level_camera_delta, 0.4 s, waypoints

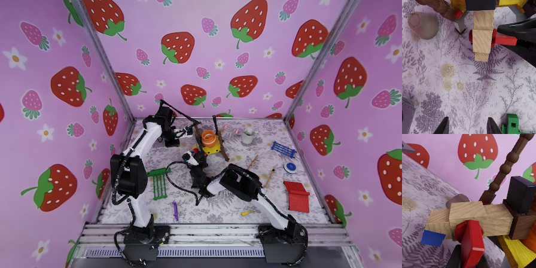R -24 800 518, -1 2 100, 80 -60 2, 13. L -133 709 534, 28 92 27, 18 22 -96, 38. Camera 882, -1 77 64, 100 1 0

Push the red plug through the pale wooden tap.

R497481500504500507499 L500500500500500500501
